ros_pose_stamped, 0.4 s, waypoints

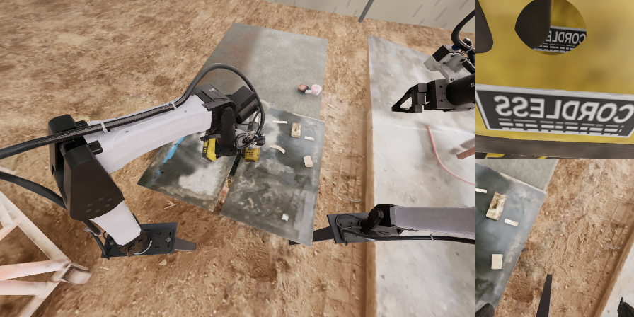R 272 -420 327, 47 0 -88, 2 -100 1, 92. L 265 85 161, 22 -8 -97, -97 6 -22, 44. Camera -48 83 648, 49 -5 -87, -5 -100 2
right_pose: {position: {x: 0.2716, y: -0.4201, z: 0.3266}, orientation: {x: 0.971, y: 0.008, z: 0.241, w: 0.002}}
right_gripper: {position: 0.0918}
left_pose: {position: {x: 0.2652, y: 0.0852, z: 0.1606}, orientation: {x: -0.679, y: 0.725, z: -0.107, w: 0.052}}
left_gripper: {position: 0.0435}

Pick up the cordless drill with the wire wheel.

right_pose: {position: {x: 0.2716, y: -0.4201, z: 0.3267}, orientation: {x: 0.971, y: 0.008, z: 0.241, w: 0.002}}
left_pose: {position: {x: 0.2558, y: 0.0992, z: 0.1217}, orientation: {x: -0.676, y: 0.731, z: -0.028, w: 0.091}}
left_gripper: {position: 0.0000}
